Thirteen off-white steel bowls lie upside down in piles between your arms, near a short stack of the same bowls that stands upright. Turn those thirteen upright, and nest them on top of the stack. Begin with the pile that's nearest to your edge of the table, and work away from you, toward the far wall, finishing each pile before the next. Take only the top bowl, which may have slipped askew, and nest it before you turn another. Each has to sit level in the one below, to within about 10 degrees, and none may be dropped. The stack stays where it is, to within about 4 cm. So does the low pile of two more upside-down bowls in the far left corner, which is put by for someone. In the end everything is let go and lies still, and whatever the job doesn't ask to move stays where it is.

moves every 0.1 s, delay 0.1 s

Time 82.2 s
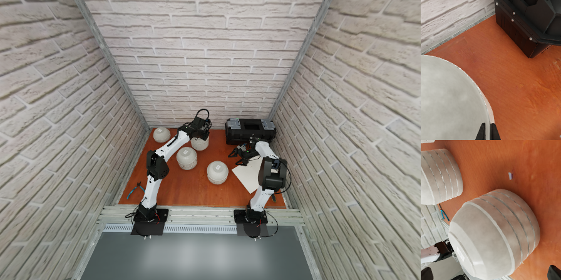C551 R540689357424564499563575479094 L496672407540571558582501443003

R494500485487501503500 L492548491487499507498
R495501488490501503500 L492548491487499507498
R496500489491501503500 L493547490487500506498
R496500490491501503500 L493547490487500506498
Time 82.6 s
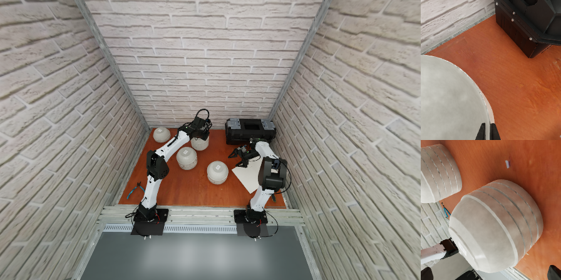C551 R540689356423564497563574475094 L496672407540571558582501443003

R496499491492500503500 L494546490487500506498
R496499491492500503500 L494546490487500506498
R496499493493500502500 L494546490487500506498
R497499495495500502500 L494546490487500506498
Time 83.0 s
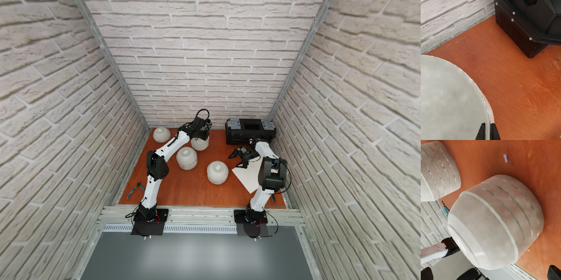C551 R540689354423564495562573472094 L496672407540571558582501443003

R497500498497500502500 L494545490487500506498
R498500500 L494546490487500506498
R498500501 L494546490487500506498
R499499502 L494546490487500506498
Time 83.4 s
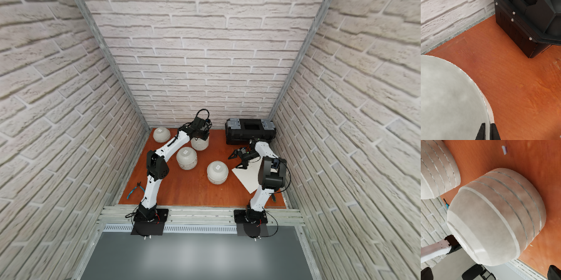C551 R539689353422562493561573469094 L496672407540571558582501443003

R499499502 L494546490487500506498
L494546490487500506498
L494545490487500506498
L494546490487500506498
R501499502 L494546490487500506498
R501499502 L494545490487500506498
L494546490487500506498
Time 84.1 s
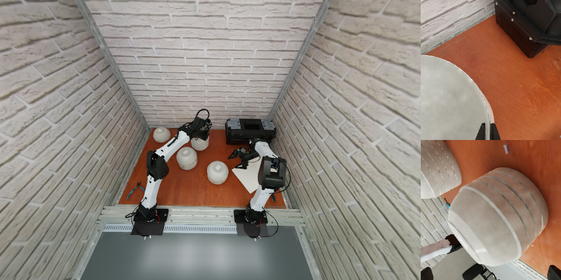C551 R539689353422562493561573469094 L496672407540571558582501443003

L494546490487500506498
L494545490487500506498
L494546490487500506498
L491543493488499507498
L487541497490497507498
L485539500491496507498
L483538503492495508498
L483538504492496508498
L482537505492495507498
L482537505492495507498
L483537506492495507498
L483537506492495507498
L483537505492495507498
L483537505492495507498
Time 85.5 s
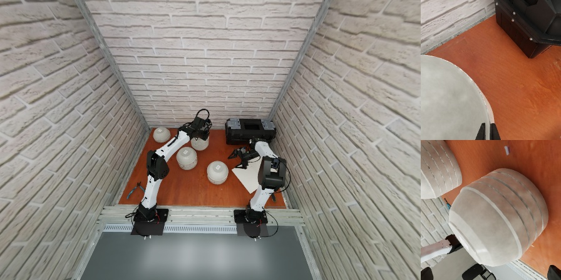C551 R539689354422562493561573469094 L496672407539571558582501443003

L482537505492495507498
L482537505492495507498
L483537504492496507498
L483537504492496507498
L483537504492495507498
L482537505492495507498
L482537506491496507498
L482537507491496507498
L482537508491496507498
L482537508492496507498
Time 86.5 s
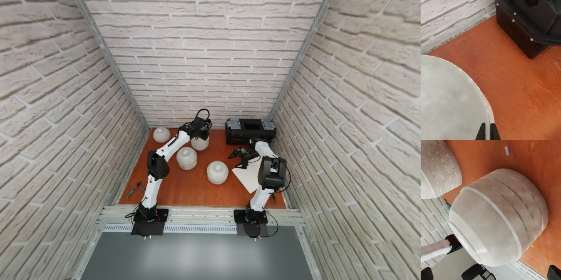C551 R539689354422562493561573470094 L497672408539571558582501443003

L482538508492496507498
L482537507492496507498
L482537506492496507498
L482537505492496507498
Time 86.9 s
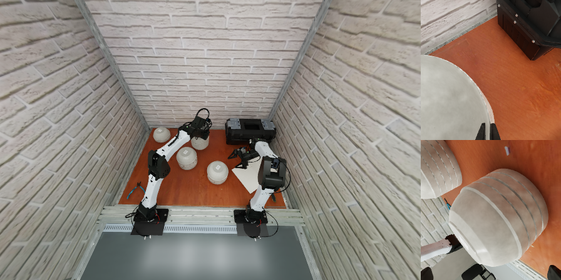C551 R539689354422562493561573470094 L496672409539571558582501443003

L482537505491496507498
L482537505491496507498
L482537504492496507498
L482537504492496507498
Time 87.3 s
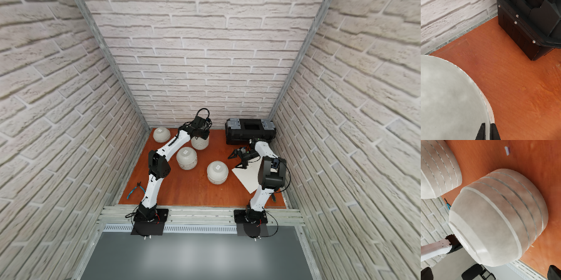C551 R539689354422562493561573470094 L497672409539571558582501443003

L482537504492496507498
L482537504492496507498
L482537504492496507498
R500501500500500500460 L488513498495498504540
R500501500500500500460 L494488493499500501540
R500500500500500500460 L490469485500501500540
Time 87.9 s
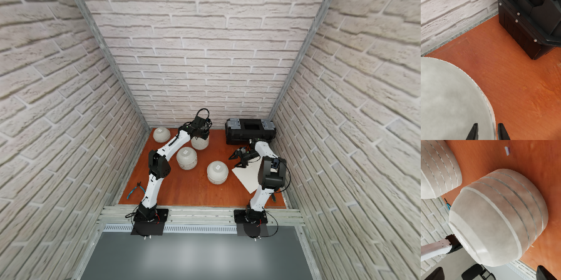C551 R539689354422562493561573470055 L495675409537573557583501444041

R500500499500500500469 L489446478503501498540
R500501499500500500478 L489432459505506497540
R500500499500500500493 L492420441508511496526
L499438424507517496509
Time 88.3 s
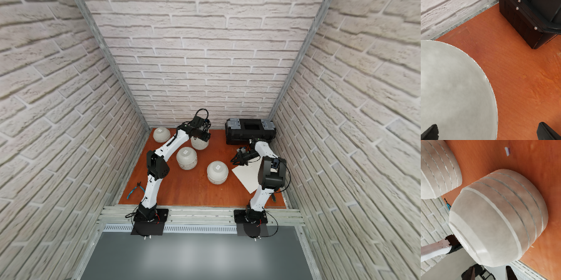C551 R539689354422562493561574470025 L492667401538574555581502442090

L510466415505522497500
L515501417502524499500
L515520424501523500500
L511527430501521499500
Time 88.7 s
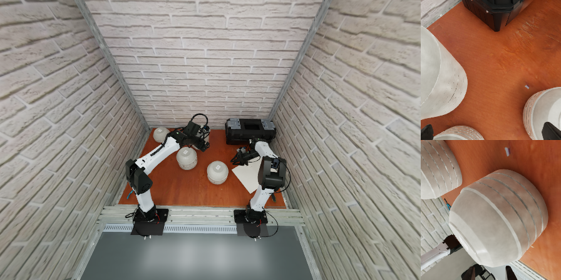C551 R539689354422562493561574470025 L494668373547577544566502425093

L509524433502520497500
L507519438503519495500
L507518443504517494500
L507515455503514494500
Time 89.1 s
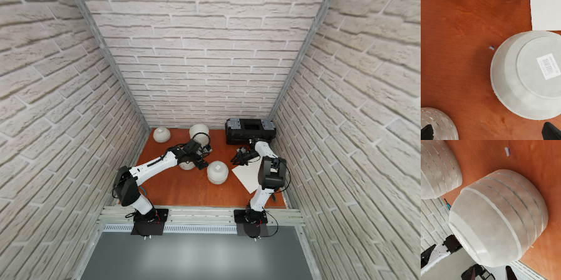C551 R539689354422562493561574470025 L493684350551581530551500414092

L508513464503511495500
R500500503 L510506478503507495500
R501500508 L511502484502505496500
R501500508 L509493492503503495500
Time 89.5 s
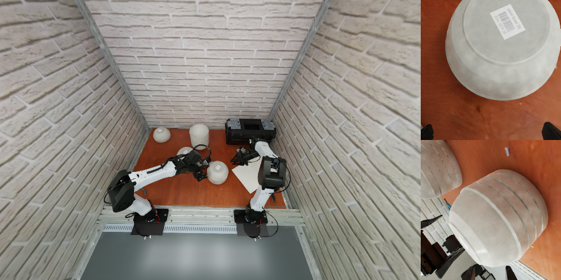C551 R539689354422562493561574470025 L494694340552582524543499410093

R501500508 L507488497503502495500
R501500505 L504488499502501496500
R501499504 L503488499502501497500
R501499504 L503488498501501497500
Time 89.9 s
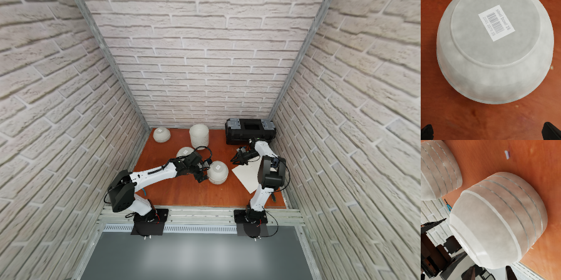C551 R539689355422562493561574470025 L495694339554581525542500409093

R501499504 L503488499501501497500
R500499503 L503488499501501497500
L503488499501501497500
L502490499501500497500
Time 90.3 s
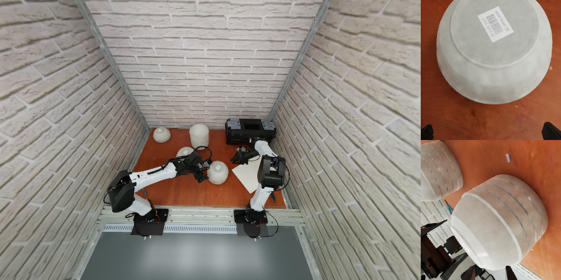C551 R539689356422562494561574470025 L496692339555580525542500409093

L502493500
L501497500
hold
hold
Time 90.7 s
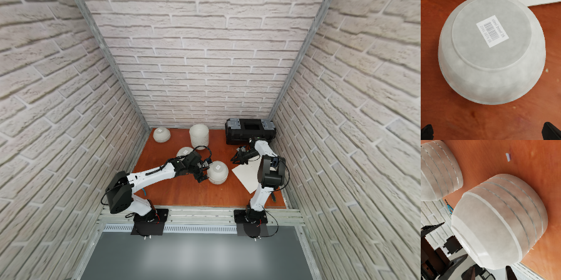C551 R539689356422562493561574470025 L496691339556579525541499409093

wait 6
R504519504503501499500 L508511505502500499500
R508537508506502498500 L515523509503499497500
R501549503504502499500 L516538509502499499500
R493553498501503499500 L512554505499498503500
R487540494500501499500 L505552501497499506500
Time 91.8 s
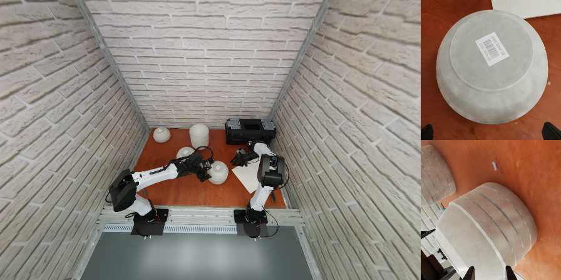C551 R540700355422562495561573469025 L501696341559576526541500409093

R484526492499500500500 L502543500497499506500
R488514496 L498528501498499504500
R493508497 L496521500499499504500
R497505498 L494518499499499504500
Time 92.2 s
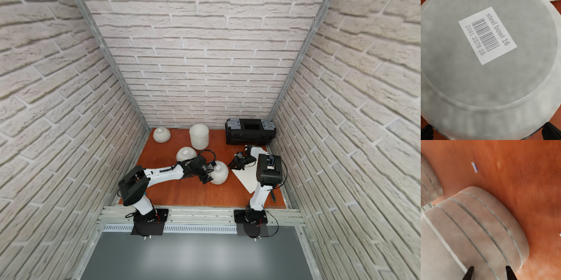C551 R536706354422563494561573469025 L504703341558577525541499409093

R497504497 L493519498498499504500
R497504496 L492519498498499505500
R497504496 L492520498498499505500
R497502496 L492519497498499505500
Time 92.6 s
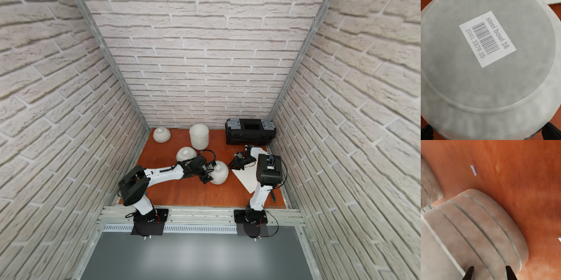C551 R536707353422563494561573469025 L504702341559577525541499409093

R497500499 L491519497498499505500
R498499500 L490518496497499506500
R498499500 L490518496497499506500
R498498499 L490518495497499507500
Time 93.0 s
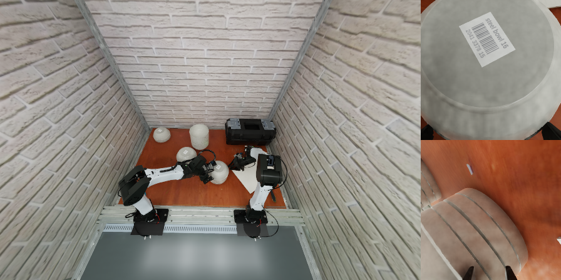C551 R536707353422563494561573468024 L504702342560576526541499409093

R498498499 L490518495497499507500
R498498499 L490518496497499507500
R499498499 L490518496497499507500
R499498499 L490518496497499507500
R499498499 L490518495497499507500
R499498499 L490518496497499507500
R499498499 L490518496497499507500
R499498499 L490518496497499507500
R499499499 L490518496497499507500
R499499499 L490518496497499507500
R499499499 L490518496497499507500
R499499499 L490518496497499507500
R499499499 L490518496497499507500
R499499499 L490518496497499507500
R503485495498498501500 L482507490496500508500
R507471492495497501500 L475497484495500509500
R511459496495497501500 L471485482495500509500
R517454505498499499500 L471470484497500506500
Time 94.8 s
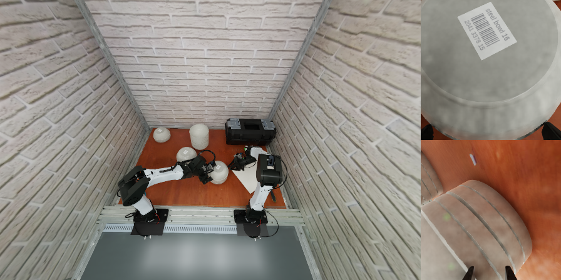C551 R535702352421560490560573467024 L500704339554581523542498409093

R516459510503500498500 L486453494501501500500
R515465510505501497500 L498445502504501496500
R512478506504501496500 L504455505504501495500
R510487505503501496500 L502467503504501496500
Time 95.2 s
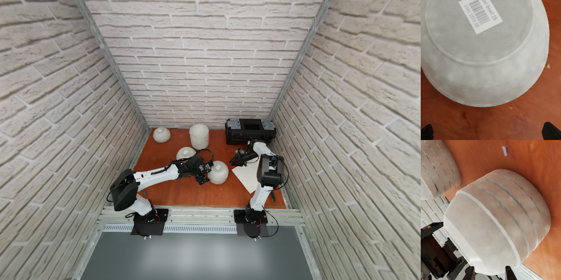C551 R537691354420559491559575469024 L498695338554581523542499409093

R510494504502501496500 L499477500503501497500
R510497506503501496500 L499478501503501497500
R511497507503501496500 L500477502503501496500
R511498507504501496500 L501477502503501496500
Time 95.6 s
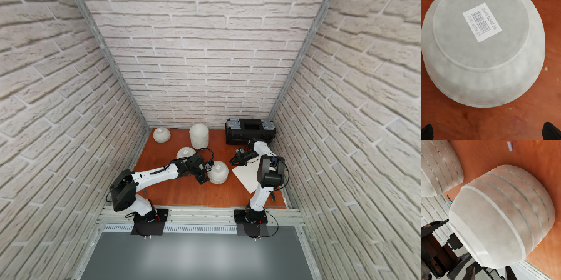C551 R537690354420559491559574468024 L497695337553582523541499409093

R510499506503501496500 L502478503503501496500
R507501503502500496500 L502484503503500497500
R504502501502499496500 L501493502
R503501501501499497500
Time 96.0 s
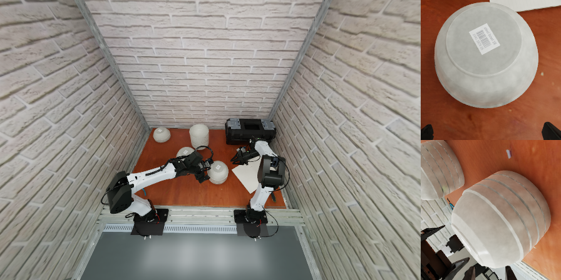C551 R539689355421561493560574469024 L498689338556579525541500409093

L500502500
hold
hold
hold
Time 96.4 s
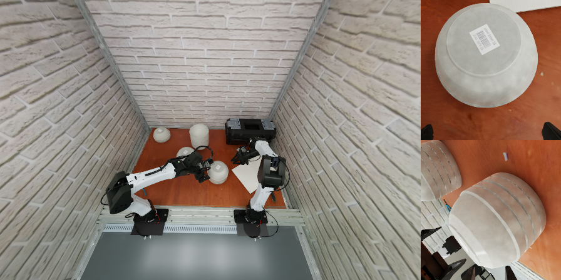C551 R540689355422563493562573470024 L498689338556579525541500409093

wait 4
R503518504503501500500 L506514506501500498500
R507536509506502499500 L511528512502500497500
R500549505504502500500 L512543512501499498500
R491552502501503500500 L510554509499500501500
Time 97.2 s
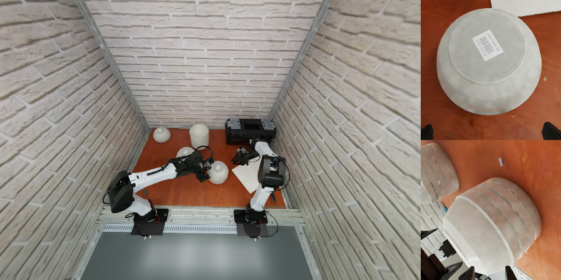C551 R541695356423563496562574472024 L500694340557578527541501409093

R485543497498501501500 L508545505498500502500
R482533493496500501500 L507534503498500501500
R486521495496500501500 L505519502
R492514497496501502500 L502512500
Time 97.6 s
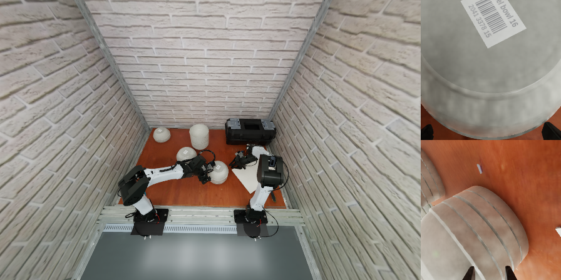C551 R537704354423564495562573472024 L502705341555580525541500409093

R496510499497502502500 L500510498
R497510498496502502500 L500510498
R496510497496502502500 L500510498
R496509496495502502500 L499510498
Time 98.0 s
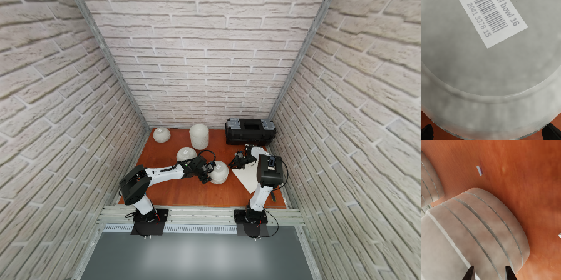C551 R537705354423564496562573472024 L502705341555579525541500409093

R497508496496501502500 L499509498
R497504498497501502500 L499507498
R497501499 L500503498
R498499500
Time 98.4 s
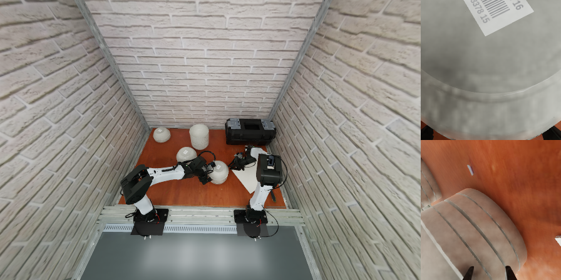C551 R536707354422563495561573468024 L502707341555580525541500409093

hold
hold
hold
hold
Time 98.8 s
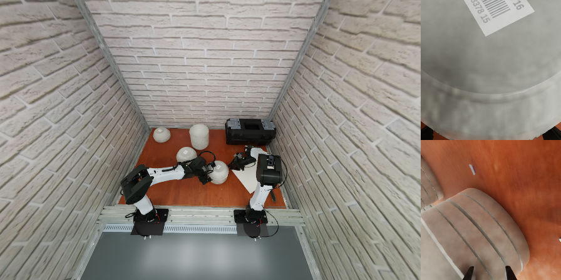C551 R536707354422562494560573468024 L502707341555580525542499409093

R496500498500498499500 L506495500502501498500
R493500497500497499500 L513490501504502495500
R488498491498496502500 L521480506508502490500
R485495486495496504500 L528471512511502486500
R481493480491496506500 L534458517513502482500
R477490474489495508500 L542445521516503477500
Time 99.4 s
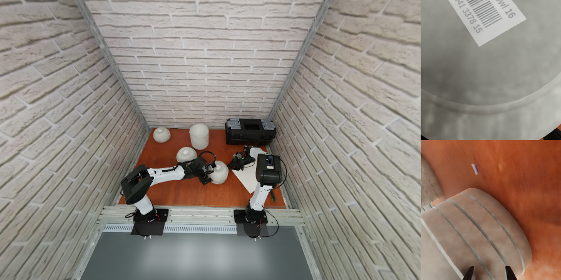C551 R535707354422562494561573470024 L503707341556579524541499409093

R477490474489495508500 L542445521516503478500
R478490475489495508500 L541446521515503478500
R478490475489495508500 L541446521515503478500
R478490475489495508500 L541446521516503478500
R478490475489495508500 L541446521516503478500
R478490475489495508500 L541446521515503478500
R478490475489495508500 L541446521515503478500
R478490475489495508500 L541446521516503478500
R478476472487498511500 L543434522517505475500
R478462469485501514500 L545421523519506472500
R479449471487506515500 L547404521524510465500
R480438474490510516500 L548387519529513458500
R480429474494514516500 L544370516535516450500
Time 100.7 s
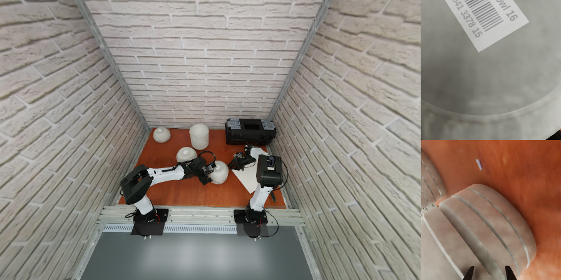C551 R535701352420560498557575466024 L503705340559577524539499408093

R480428474495516515500 L541359512539518444500
R480434473496517513500 L536355507540520441500
R479441475497517510500 L532352504541520440500
R481449479498519507500 L527356501539521441500
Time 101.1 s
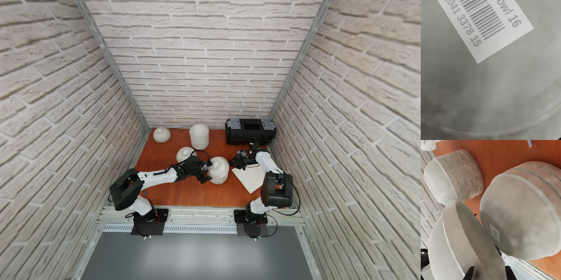C551 R532679348417553518544582462024 L504694341579556526531500405093

R482455483499520506500 L520359498538520442500
R483460488499522506500 L515361496537520444500
R485465493499524507500 L509363495536520445500
R484471500498525508500 L503358496535520446500
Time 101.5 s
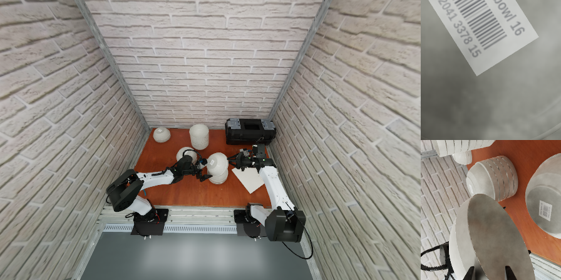C551 R527660344418543539530589466024 L505683341593530522523501403093

R484477505498527509500 L499355497535519448500
R482487510496527511500 L494360499533518451500
R482498513494527513500 L489367500530517455500
R481517519490526513500 L488374502528515461500
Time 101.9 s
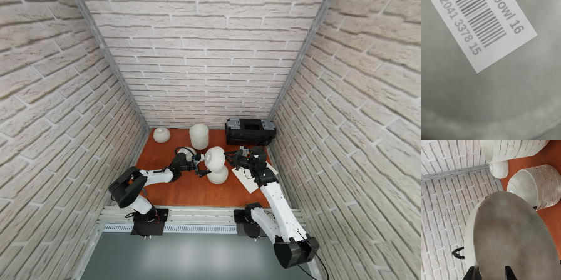C551 R518643344423524559511596475024 L503671344599505512512499401093

R481531524487525512500 L487378503527512466500
R481540526485524511500 L487383505526509470500
R480549525483522510500 L487388505525508474500
R480561523481519507500 L489399508522506479500
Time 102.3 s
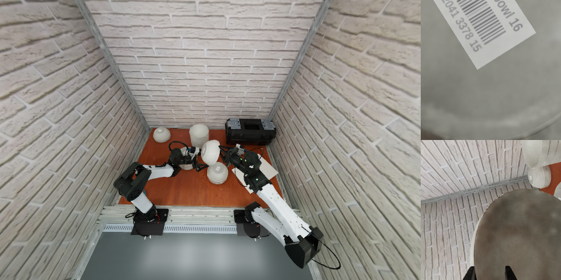C551 R511632350432499574481597484024 L500661349600493503502492400093

R480571521479516504500 L491408510519504483500
R478584514476510496500 L492411509521501484500
R474596509473504489500 L493413509523498484500
R477601504472499484500 L495416506525497484500
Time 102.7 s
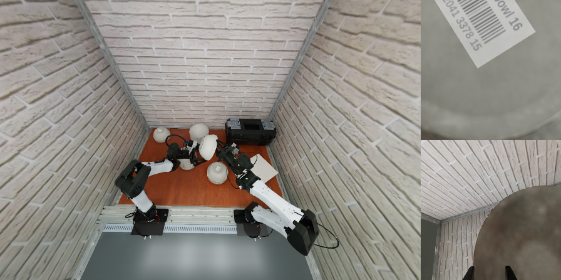C551 R508627355446482582458591492024 L498657353600492497496486401093

R480603501471496480500 L498419504526496483500
R481604498471495478500 L499421502526495483500
R481606497471494476500 L500422501527494483500
R480605497471493476500 L499422501527494483500
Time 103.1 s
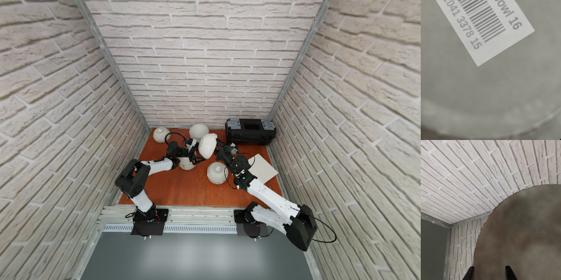C551 R508627355449480583454589493024 L497656354600492496495485401093

R480605497471493476500 L499422501527494483500
R480605497471493475500 L499422501527494483500
R480605497471492475500 L499422501527494483500
R481603497471492475475 L499422501527494483500
R482601498470492475475 L499422501527494483500
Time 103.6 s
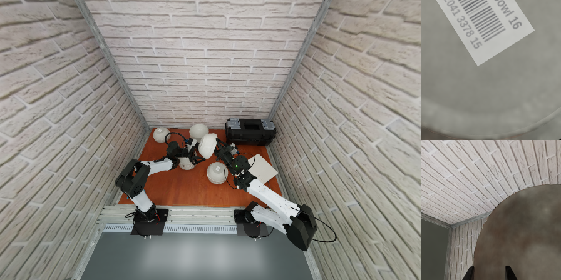C551 R509625356450478584453588495011 L497656353600492495494483402093

R480604497469491474489 L500420502528493482500
R477603495468489476500 L499419505530491482500
R484570498478492484500 L498435508525491485500
R491536501488496492500 L496450512520492488500
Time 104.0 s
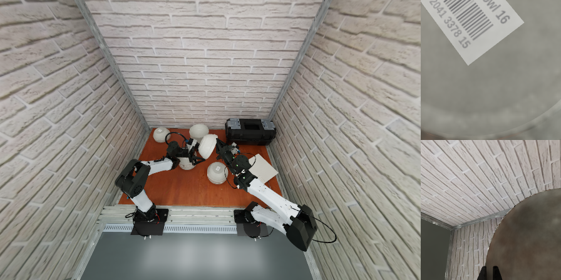C551 R510625356451479585454589496005 L497657353600493493492482402094

R499503497498498498496 L492467514515492491500
R507470492508500504496 L487485515510493494500
R498463496514496492496 L468483525511485494500
R488460501519492480496 L449482535510476494500
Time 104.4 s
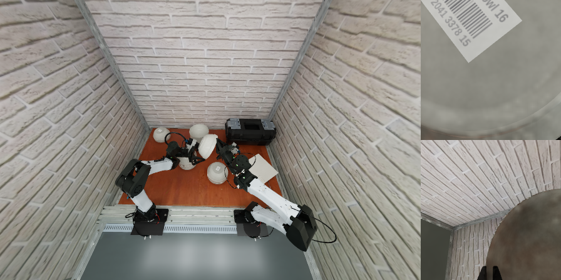C551 R509625357450480584456590496005 L495656353599491494493485401093

R480459508525490468496 L425482545509457495500
R477460511530489462496 L411478544510443496500
R479464514533489460496 L410484531513439500500
R480468515534490459496 L411494525512437505500
